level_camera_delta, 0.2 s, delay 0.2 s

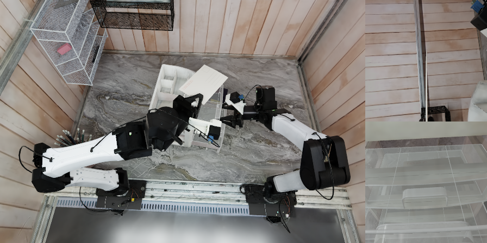R 155 779 449, -91 36 20, 23 4 97, 62. L 47 543 365, 59 12 80, -8 99 -9, 1. Camera 934, 0 88 47, 100 0 0

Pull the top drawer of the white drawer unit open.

R543495479502497502508 L500500500500500500499
